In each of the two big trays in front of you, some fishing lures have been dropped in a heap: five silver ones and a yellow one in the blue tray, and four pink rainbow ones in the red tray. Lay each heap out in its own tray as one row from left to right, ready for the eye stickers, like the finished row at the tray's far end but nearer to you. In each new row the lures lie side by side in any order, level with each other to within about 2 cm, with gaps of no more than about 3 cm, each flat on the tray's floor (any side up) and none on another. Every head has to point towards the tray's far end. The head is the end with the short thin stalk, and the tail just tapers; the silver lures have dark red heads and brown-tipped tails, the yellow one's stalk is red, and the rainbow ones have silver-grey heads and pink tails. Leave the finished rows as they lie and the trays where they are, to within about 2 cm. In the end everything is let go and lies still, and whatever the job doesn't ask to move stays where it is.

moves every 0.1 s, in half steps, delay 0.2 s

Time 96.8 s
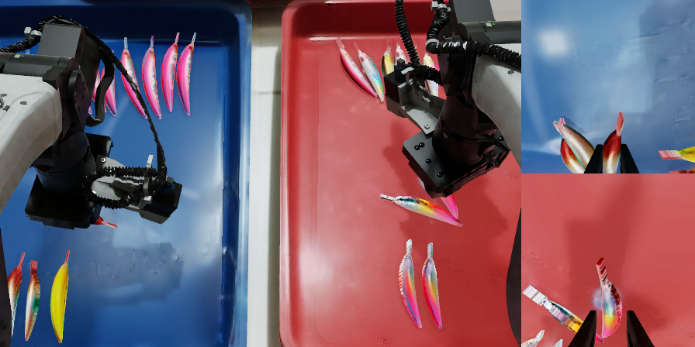C562 R555712359501600496585502553023 L455713349503600498484498401013

R500498500500500500491 L500500500500500500494
R500498502500500500492 L500500500500500500495
R500498500500500500494 L502500500500500500505
R500498502500500500494
R500498502500500500495
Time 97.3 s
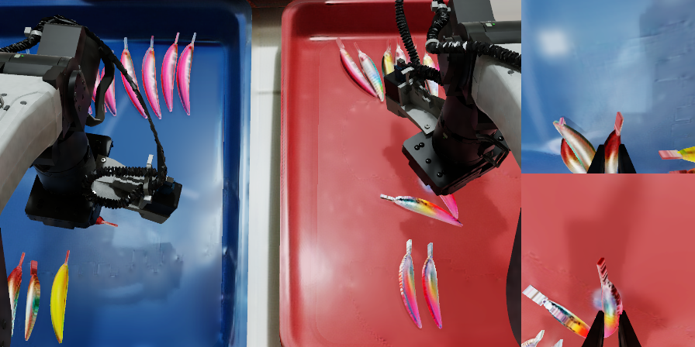C562 R555712359501600496585502553013 L455713349503600498484498401012

R500498502500500500505
R498498502
R500498502
hold
hold
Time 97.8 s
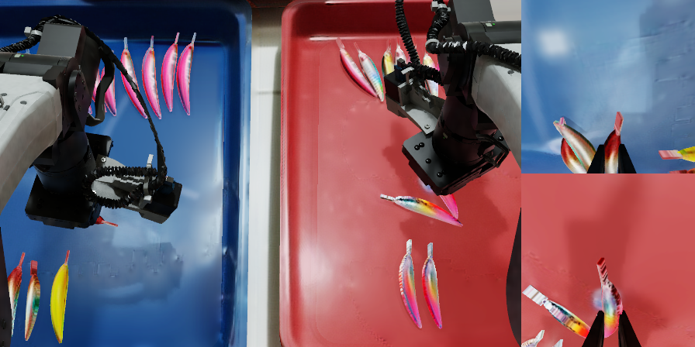C562 R555712359501600496585502553013 L455713349503600498484498401012

R500456504506500501500 L500460502506498499500
R499412506510500501500 L500420504510498499500
R501400490508504501500 L508400497510484499500
R501394470506508501500 L519388490512472497500
R503406452508516501500 L515410469510444497500
R503420448510524501500 L515440453504420496500
R503446432508530501500 L513466449505394494500
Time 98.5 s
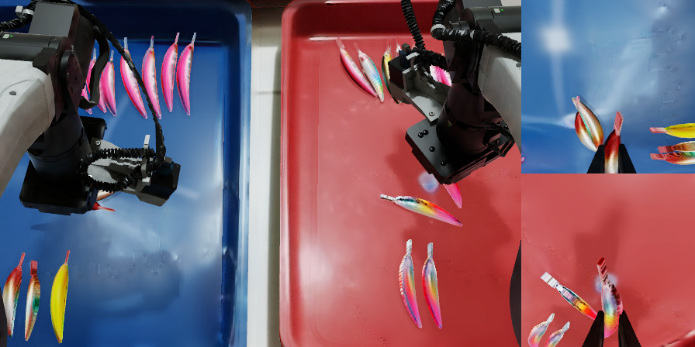C562 R555703359500600499587500550013 L455701349503600501495501400012

R504464428508536503500 L512486447505376492500
R504474424508538503500 L511488449507362493500
R505474430512540501500 L513484457511354493500
R504474442516542502500 L513482469517354494500
R504476446516540502500 L513486475519356494500
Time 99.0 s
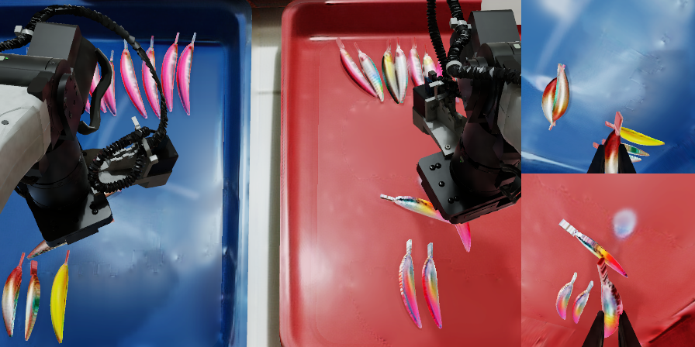C562 R557700340500600496596501529013 L455700334502600499567498426012

R502490458516538502500 L514500485519368492500
R502506466516534502500 L513514491519380492500
R502534476508526501500 L512542497513404495500
R502558484502520500500 L512564501506426499500
R501546494502512500500 L505554509506450499500
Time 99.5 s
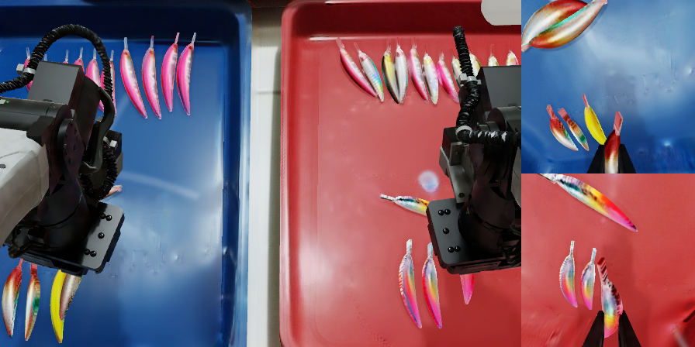C562 R558705328499600496600501509013 L455704325500600500599500488012

R500538498502508500500 L497546510506468499500
R500520500 L497528510508480497500
R500510502 L501516512510488497500
R500504502 L503510514510492497500
L503508512508494497500
